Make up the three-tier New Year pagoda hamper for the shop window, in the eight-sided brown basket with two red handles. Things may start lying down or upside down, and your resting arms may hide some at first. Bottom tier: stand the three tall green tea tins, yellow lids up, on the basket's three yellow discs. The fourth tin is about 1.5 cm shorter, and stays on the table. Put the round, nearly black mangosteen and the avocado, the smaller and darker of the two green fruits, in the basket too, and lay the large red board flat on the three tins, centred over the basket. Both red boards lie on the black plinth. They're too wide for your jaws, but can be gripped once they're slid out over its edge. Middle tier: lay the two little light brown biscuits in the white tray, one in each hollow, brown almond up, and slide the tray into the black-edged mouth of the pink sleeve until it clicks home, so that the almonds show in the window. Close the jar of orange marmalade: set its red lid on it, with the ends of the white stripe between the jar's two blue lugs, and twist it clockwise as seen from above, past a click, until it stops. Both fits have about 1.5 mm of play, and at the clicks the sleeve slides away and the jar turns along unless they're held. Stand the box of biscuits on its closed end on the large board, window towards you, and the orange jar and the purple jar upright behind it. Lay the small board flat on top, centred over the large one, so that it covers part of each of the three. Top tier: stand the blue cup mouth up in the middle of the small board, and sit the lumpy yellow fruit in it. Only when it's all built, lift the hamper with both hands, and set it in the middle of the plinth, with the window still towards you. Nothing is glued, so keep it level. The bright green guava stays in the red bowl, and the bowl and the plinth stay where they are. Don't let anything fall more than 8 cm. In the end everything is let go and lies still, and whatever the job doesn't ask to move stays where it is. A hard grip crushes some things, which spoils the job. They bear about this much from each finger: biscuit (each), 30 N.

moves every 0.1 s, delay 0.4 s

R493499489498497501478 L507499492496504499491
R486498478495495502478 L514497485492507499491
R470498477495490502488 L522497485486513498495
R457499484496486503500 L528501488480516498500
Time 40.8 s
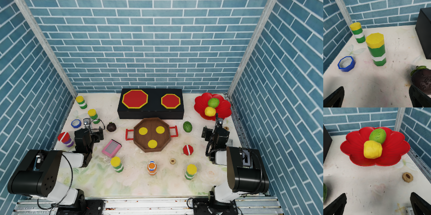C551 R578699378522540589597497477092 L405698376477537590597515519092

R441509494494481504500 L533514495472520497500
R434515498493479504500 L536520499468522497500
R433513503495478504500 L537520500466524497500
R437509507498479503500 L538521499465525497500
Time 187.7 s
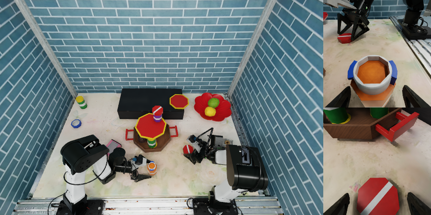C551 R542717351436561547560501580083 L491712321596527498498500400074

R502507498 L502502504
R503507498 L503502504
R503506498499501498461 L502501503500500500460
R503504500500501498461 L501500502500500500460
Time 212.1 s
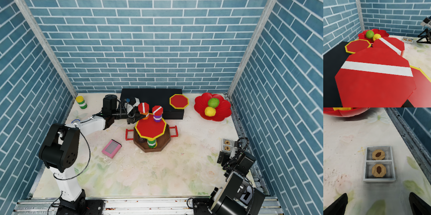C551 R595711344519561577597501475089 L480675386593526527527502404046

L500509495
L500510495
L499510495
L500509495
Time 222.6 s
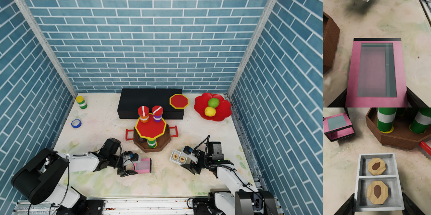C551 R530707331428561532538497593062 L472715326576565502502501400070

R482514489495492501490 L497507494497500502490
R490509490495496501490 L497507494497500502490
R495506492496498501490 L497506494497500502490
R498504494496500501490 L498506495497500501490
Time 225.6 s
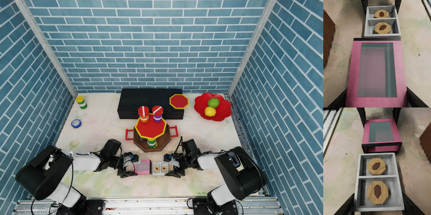C551 R510716323421561498500504600062 L471717325576565501502500400070

R497496509503501500490
R498497507
R500499504
R501501502
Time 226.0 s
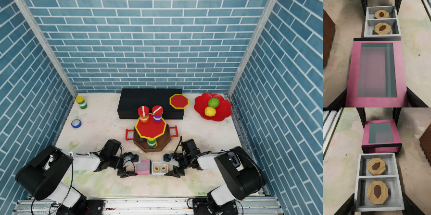C551 R509715323421561498500504600062 L471717325576565501502500400070

hold
hold
hold
R498500500
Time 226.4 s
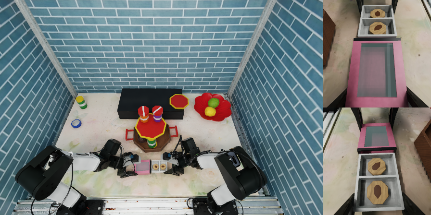C551 R509714325420561500501502600062 L471717325576565501502500400070

R496499500
R496499500
R498499500
hold
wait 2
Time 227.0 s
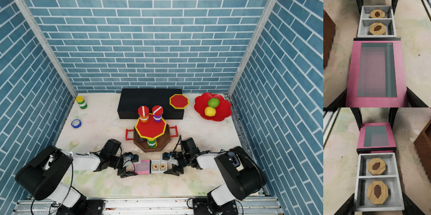C551 R508714325421561500501501600062 L471717325576565501502500400070

R498501500
R497501500
R496502500
R496503499
R497503500
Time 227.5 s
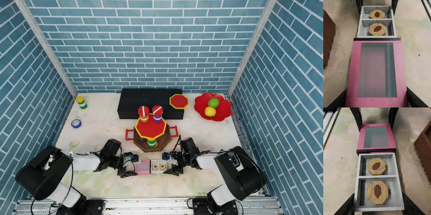C551 R508714325421561500501501600062 L471717325576565501502500400070

R498502500
hold
hold
hold
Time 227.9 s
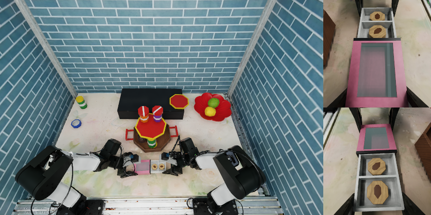C551 R507715325421561500501502600062 L471717325576565501502500400070

L499500500500500503490
R499501500 L498500499499500505490
R497501500 L499499500500500506490
R496500501 L500497501500500506490
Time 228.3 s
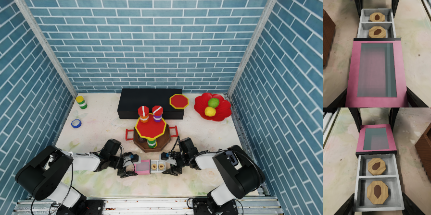C551 R506715325421561500501501600062 L471717325576565501502500400070

R495500503 L501498503501500506490
R494500505502501501490 L501498504501500506490
R492501506503502501490 L502498505501500506490
R490500507503502501490 L502498505502500506490
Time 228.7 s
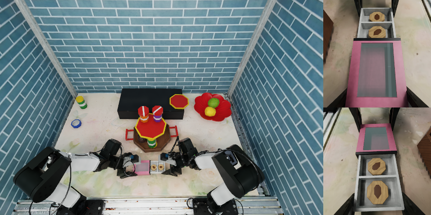C551 R506715325421561499500502600062 L471717324574567501502499400070

R486500507503502501490 L502499505502500504490
R483500507502503501490 L502500505502500503490
R481501507502503501490 L502501505
R480500507502502501490 L503501506
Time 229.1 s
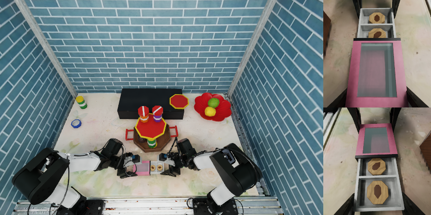C551 R504716324421561498500503600062 L471717324571570500502498400070

R482502506 L503501506
R483503504502501499490 L504502506
R489502504 L504502506
R494502504 L504501506
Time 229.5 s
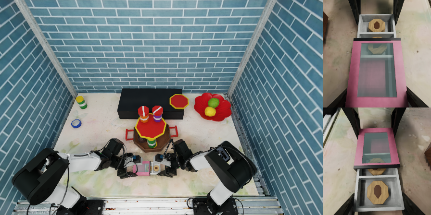C551 R499717324420560499500503600062 L470717324568573500502498400070

R499501504 L504500506
R500501504 L504500505
R500501504 L504500505
R500501504 L504500505
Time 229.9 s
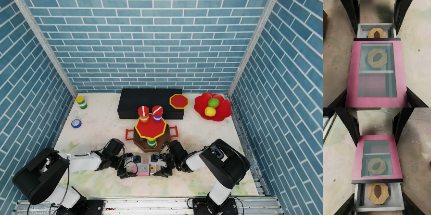C551 R494718324420560499500502600062 L470718324568574501503498400070

R500500504 L504500505
R500500503 L503499504
L502499503
L501499501
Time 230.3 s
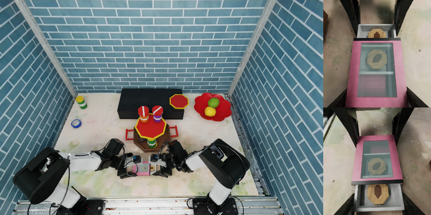C551 R494718324420561499500502600062 L470718324568574501503499400070

hold
R500500500500500500514
R500500500500500500514
R500500500500500500511
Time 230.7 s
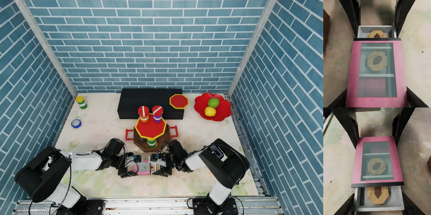C551 R494718325421561500501501600062 L471718325568573502503500400070

R500501497
R500501497
R501501497
R506498495499497503500
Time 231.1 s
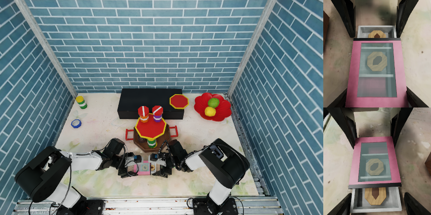C551 R494718326421561501502500600074 L471718325568573501502500400070

R512495494499495505500
R514493494500494510500
R516491495501495514500
R516495493500496513500
R516500493498497510500
R510501493498497506461
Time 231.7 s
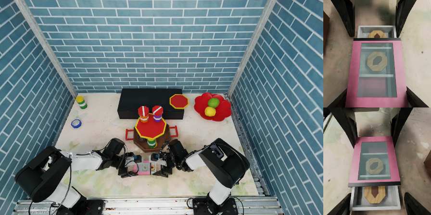C551 R494718326420560501501500600074 L471718325568573501502500400070

R505499493499497505461
R501498492499497504479
R502499492498497503500
R503500492498498502500
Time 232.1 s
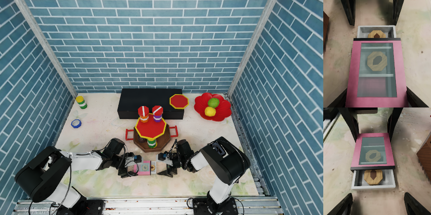C551 R501718327415553500501501600065 L471718325568573501502500400070

R503500493498498501500
R498500495498500501500
R492498499
R486498500
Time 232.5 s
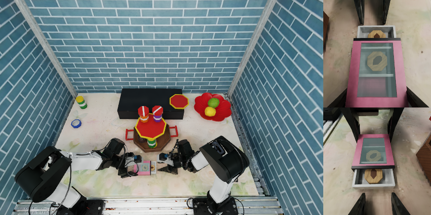C551 R501718327414550500499500600036 L471718325568573501502500400070

R481499501498502500500
R478500502
R476499506500503499500
R477498508502503500500
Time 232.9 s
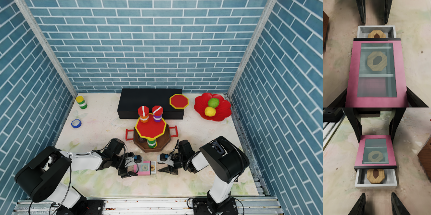C551 R500717325413549499499500600036 L471718325568573501502500400070

R477498509502503500500
R481499508502503499500
R482497508503502500500
R487496509503502500500
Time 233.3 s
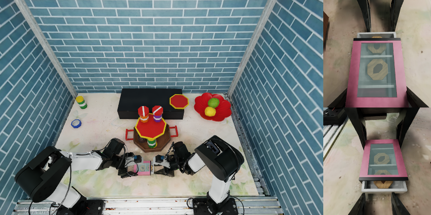C551 R495718323413549495496504600036 L471718325568573501502500400070

R487494508503501501500
R488494508503501501500
R488494507504501501500
R492494507504501501500
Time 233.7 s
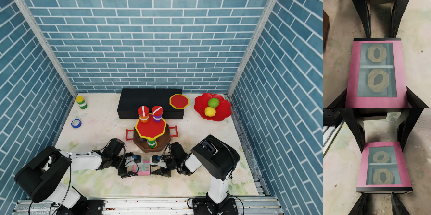C551 R492719323414550496498505600036 L471718325568573501502500400070

R497494507504500501500
R501495507504500501500 L502500501
R505495507504500501500 L502500500
R508495506503500501500
R511495504
R508496501
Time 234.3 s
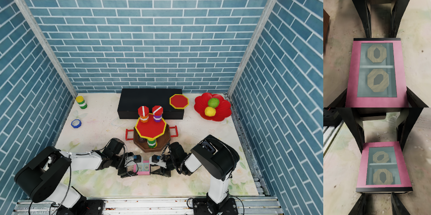C551 R492719323414550496498504600036 L471718325568573501502500400070

R504496499
R501497498
R500497499
R500497499
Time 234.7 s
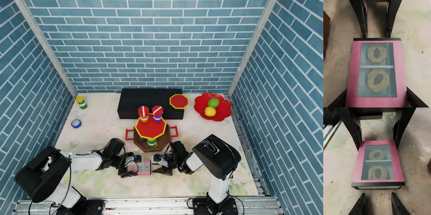C551 R494719325413550498498502600036 L471718325568573502502500400070

R500497499
R500497500
hold
hold
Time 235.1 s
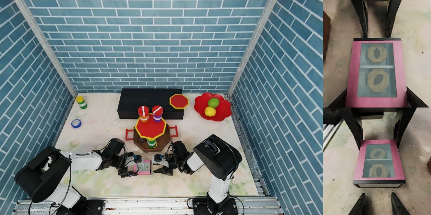C551 R495719325413550497498502600036 L471718325568573502502501400070

hold
hold
hold
L499501500499500500518
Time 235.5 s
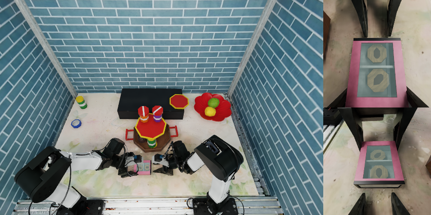C551 R495718325413549497498502600036 L471718325568573502502501400070

L499501500499500500518
L499501500499500501513
L498502499
L497503499
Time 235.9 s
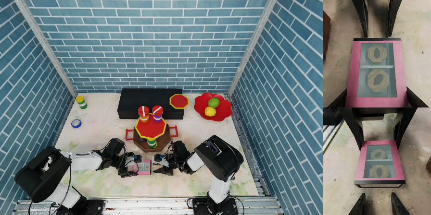C551 R495718325413550497498502600036 L471718325568573502502501400072

L497503498
R510492500503500500500 L497503498
R520484500505500499500 L497502499
R527470513515504499500 L498502500
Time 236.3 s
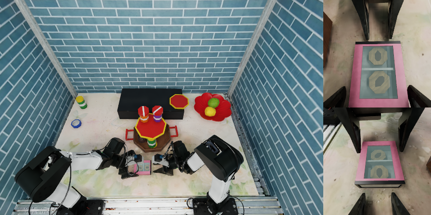C551 R495718325413550497498502600036 L472717326569572502501501400087

R529462524522507498500
R527451532529506500500 L497500503500497511500
R527444538533505501500 L495498505499493521500
R533451553538506500500 L499496504499493531500
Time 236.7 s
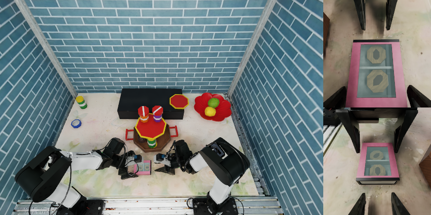C551 R498713326413549501499496600036 L472718325569573501501499400087

R536456568542508499500 L500497501499493536500
R541468574543510496500 L498501497499494539500
R543471575545510495500 L494507494497494541500
R548475579545514492500 L491508493497494541500
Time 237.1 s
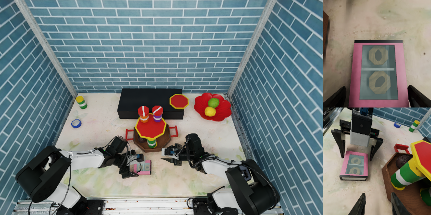C551 R506696337411540523507464593036 L473716326561579501503499400087

R552476583546518489500 L491505494498495540500
R553478581545519487500 L492503495499496536500
R555479579544521486500 L492502495499498534500
R556481577543522485500 L492501495499498527500
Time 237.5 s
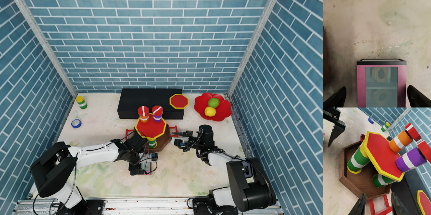C551 R520689359418530548516432572036 L480713327533594502503501400087

R557484574541523484500 L494500495498499522500
R552495569537523484500 L490508495499499514500
R548505564533523484500 L490517497500500509500
R530515551523518488500 L486518496500500507500
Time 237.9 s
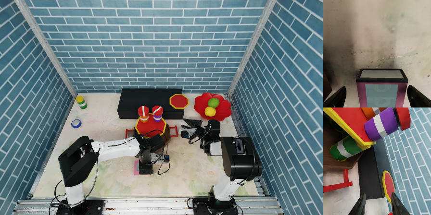C551 R536689383430518570517410540036 L486713327505600501502501400087

R515519540514513491500 L486516496500500507500
R501511526508507495500 L487512495499500507500
R494505519505502497500 L487509495499500507500
R493503511503501499500 L488508495499500506500
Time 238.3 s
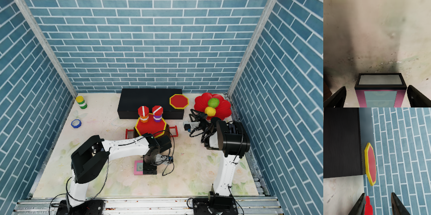C551 R549694404445504584507401509036 L488714327495600500502500400087

R498504507 L488507496500500506500
R501507505 L488506496500500505500
R502507504 L488506496500500505500
R502507504 L488506495500500505500
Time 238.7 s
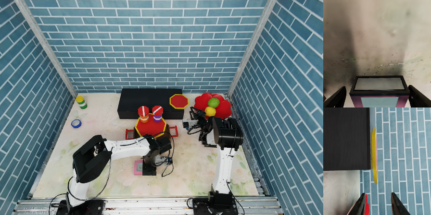C551 R550697412449500586502400502036 L487716326493600499502499400087

R502506504 L489505496500500505500
R502504504 L491504497500500504471
R501500503 L495502498500500503471
R501497502 L496502498500500503484
R501498501 L496502498499500502488
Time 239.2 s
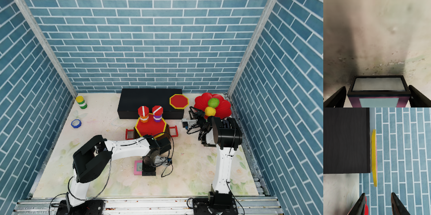C551 R550698412449500586502400501036 L485717326492600499502499400087

L496501498499500502488
L496502498499500502488
L498490499500500501490
L500479500501500499490
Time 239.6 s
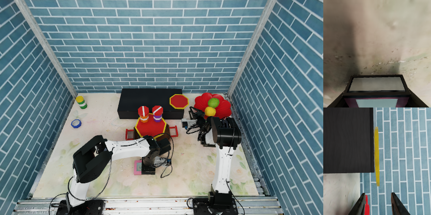C551 R550699413451500587502400501036 L485717326490600499502500400070

L499478500500500500490
L500478500
L503479502501500499490
L503480502
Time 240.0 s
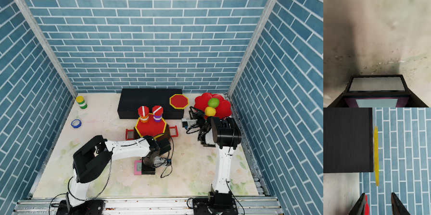C551 R550699413451499587502400500036 L484717326490599499502499400070

L505481503
L505483503502500497490
L506483504502500497490
L507483504502500496490
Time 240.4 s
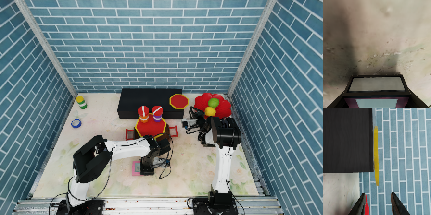C551 R550699413451499587502400500036 L482716324486599497502497400070

L507483505502500496490
L507484505502500496490
L507485504502500496490
L504488503502500497490
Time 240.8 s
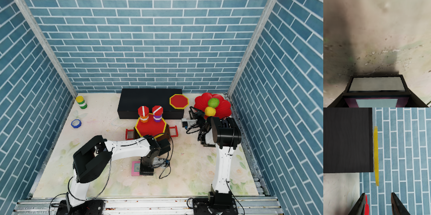C551 R550699413451499587502400500036 L482716324485599497502497400070

L502493501
hold
hold
hold
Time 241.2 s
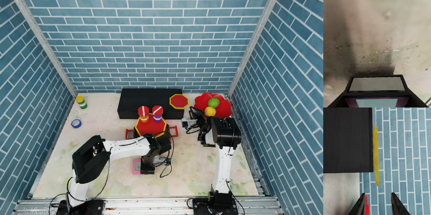C551 R550699413451499587502400500036 L483713325487599498502498400070

hold
hold
hold
hold
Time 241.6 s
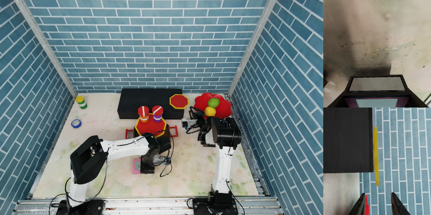C551 R550699413451499587502400500036 L484711325488599499502499400070

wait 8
L498492499501498500490
L496482498501496499490
L502470505509489491490
L509460511516484483490
L508450514522478478490
L504448514524475476490
L501449513525473476490
L499450514525472476490
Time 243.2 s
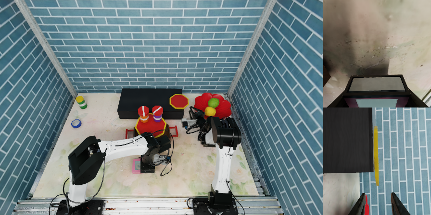C551 R550699413451499587502400500036 L484709325489599500506501400070

L500449516525472475490
L501447519526471474490
L503446523527472472490
L504444526528472471490
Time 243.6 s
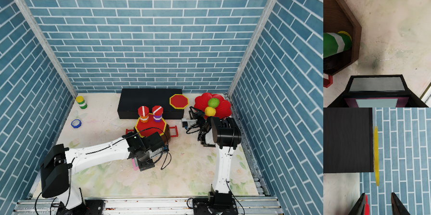C551 R550699413451500587502400501036 L485690328511596526532521408070

L505444535528472470490
L506443544529471468490
L507455552529471468490
L508467556529472469490
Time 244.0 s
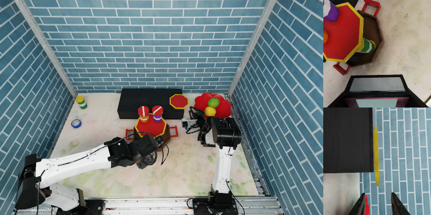C551 R550699413451500587502400501036 L486675330523582552558531425070

L506476555528474470490
L503480556527474471490
L501483553526475472490
L500482550526476473490
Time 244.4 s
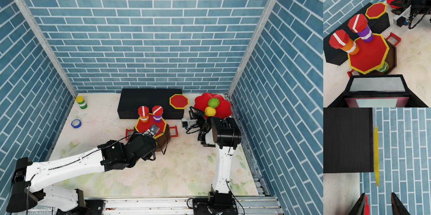C551 R550699413451500587502400501036 L489663340527560575581529449070

L499487543524478474490
L497493537523479475490
L496500524519483479490
L496505513515486483490
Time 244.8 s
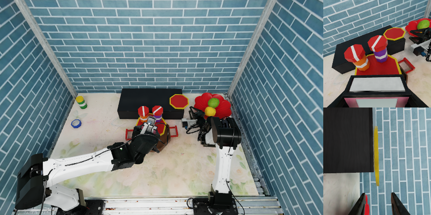C551 R550699413451500587502400501036 L491662354518537591594519473070

L494507506510490489490
L494508503506493494490
L493506503504495496490
L495504503503497497490
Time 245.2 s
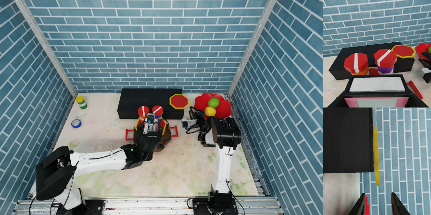C551 R550699413451500587502400501036 L493665364507519598599506491070

L495503502503498498490
L496503502502498498490
L496503502502498498490
L496503502502498498490
